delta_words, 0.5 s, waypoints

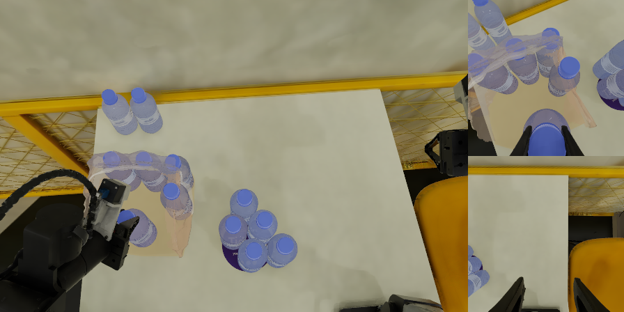R 350 515 232, -3 89 46, 100 0 8, 51. L -199 632 141, 30 72 62, 90 0 -43, 30. Camera 821, 0 92 39, 100 0 0

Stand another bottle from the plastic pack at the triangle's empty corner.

R right 0 tipaway 0 open 1 L right 112 up 16 near 71 tipaway 1 cw 28 tipright 1 close 30
